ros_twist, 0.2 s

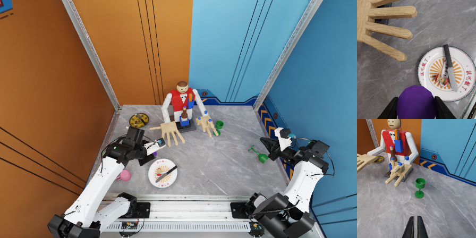R 253 -344 282, 81 53 -25, 56 -83 3, 5. L 221 193 206, 39 -35 -85, -88 -41 -24, 46. Camera -123 55 885, 64 1 -77, 0 -100 -1

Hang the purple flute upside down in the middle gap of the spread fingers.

right_twist: {linear: {x: 0.001, y: -0.003, z: 0.001}, angular: {x: 0.00, y: 0.00, z: 0.00}}
right_gripper: {position: 0.005}
left_twist: {linear: {x: -0.010, y: -0.149, z: 0.016}, angular: {x: -0.66, y: -0.02, z: -0.11}}
left_gripper: {position: 0.000}
